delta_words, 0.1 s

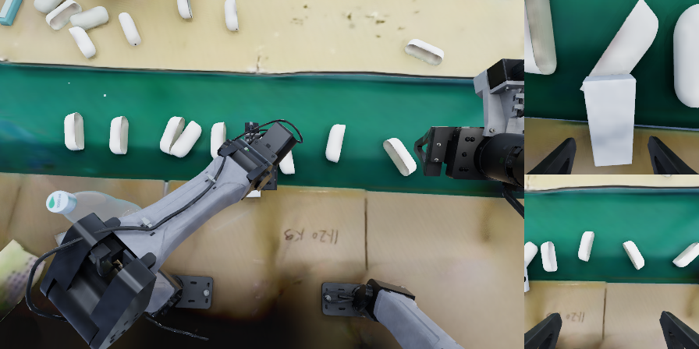R 295 398 156, 1 88 48, 100 0 -3, 92. L -27 650 177, -4 97 23, 100 4 1, 69. Camera 702, 0 96 27, 100 0 0

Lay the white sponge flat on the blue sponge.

L left 3 down 30 away 4 ccw 1 open 1
